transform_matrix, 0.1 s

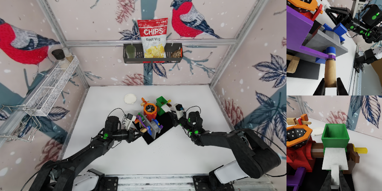R 379 -121 116, 79 55 -27, 57 -82 0, 12. L 232 81 126, 21 -91 -37, -59 -42 69, 17. Camera -51 62 798, 65 0 -76, -1 -100 -1
right matrix: 0.224 0.572 0.789 0.379 0.153 -0.820 0.551 -0.121 0.962 -0.002 -0.271 0.116; gripper: 0.012
left matrix: 0.781 -0.590 0.206 0.232 -0.075 -0.416 -0.906 0.081 0.620 0.692 -0.369 0.126; gripper: 0.017

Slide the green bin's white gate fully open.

right matrix: 0.225 0.575 0.787 0.366 0.150 -0.818 0.555 -0.131 0.963 -0.007 -0.270 0.116; gripper: 0.008
left gripper: 0.000
